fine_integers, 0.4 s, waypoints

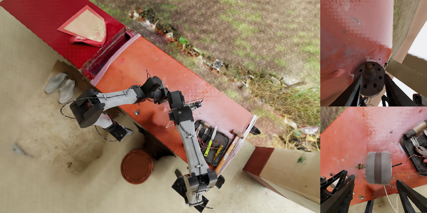R 324 30 144, 35 2 -94, -47 -86 -20, 92. L 361 127 97, 49 -58 -65, 58 -34 74, 48. Camera 124 16 894, 19 15 -97, 63 -78 0
32383,2985,14443,-28779,7844,-5106,9220,36135,12749,9654,20440,10237,2523,4795

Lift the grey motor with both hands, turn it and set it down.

32306,2937,14378,-28794,7828,-5099,9220,35841,12756,8732,20633,10371,2423,4750
